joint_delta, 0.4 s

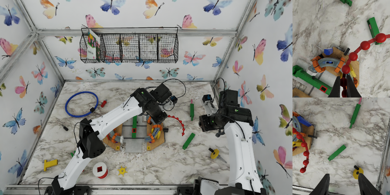R joints -12 69 72 -71 -8 -21, 254 -332 233, 42 8 -91, 19 -98 0, 51. L joints -54 135 140 -72 3 5, 317 -133 178, 21 -34 -92, -86 -51 -1, 12. Camera -122 -60 883, 63 0 -78, 0 -100 0

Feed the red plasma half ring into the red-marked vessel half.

R500500500500500500501 L460523476534515542488
